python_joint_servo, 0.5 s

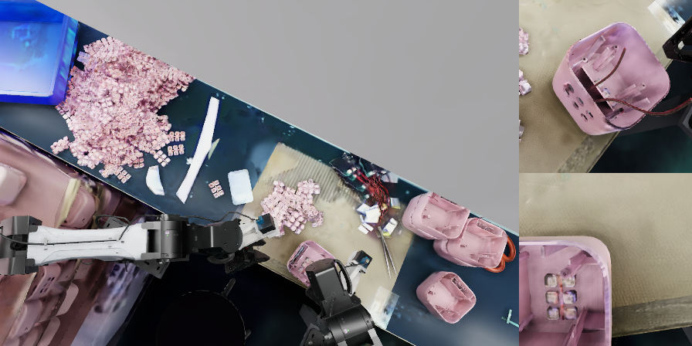R joints 48 64 51 -67 11 59, 155 -181 122, 26 2 -97, -20 -98 -7, 34. L joints -60 67 48 -23 10 -24, 149 -5 171, 22 -71 -67, -70 -59 40, 36. Camera 149 2 1014, 18 9 -98, 46 -89 0
right.servo_j([0.842, 1.113, 0.889, -1.163, 0.186, 1.035])
right.gripper.move(0.034)
left.servo_j([-1.046, 1.175, 0.830, -0.402, 0.167, -0.416])
left.gripper.move(0.036)

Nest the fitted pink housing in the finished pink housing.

right.servo_j([0.796, 1.148, 0.763, -0.990, 0.168, 0.974])
right.gripper.move(0.033)
left.gripper.move(0.035)
